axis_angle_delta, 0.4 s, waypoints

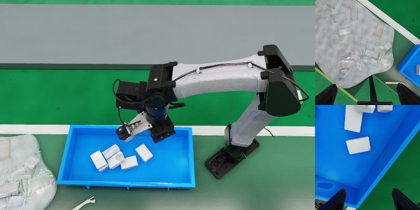R 187 -121 118, 8 1 -100, 99 -15 8, 73. L 275 354 295, 44 0 -90, 1 -100 0, 92. Camera -88 72 800, 42 -32 -85, -60 -80 0

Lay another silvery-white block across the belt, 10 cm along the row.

right position: -0.5 6.3 -2.2; rotation: 0.14 -0.31 0.94 9.1; gripper: 7.4
left position: 0.0 0.0 0.0
